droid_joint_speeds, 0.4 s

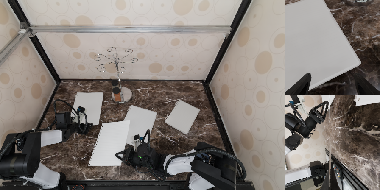R joints 65 85 21 43 -8 88, 143 47 103, 27 89 -36, -13 -33 -93, 1. L joints 3 90 31 12 18 18, 360 269 36, 66 -28 -69, -39 -92 0, 78. Camera -124 -57 886, 64 -2 -77, -1 -100 1

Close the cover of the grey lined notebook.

[0.00, 0.00, 0.00, 0.00, 0.00, 0.00, 1.00, 0.16, -0.04, 0.59, -0.98, -0.17, -0.08, 0.37]
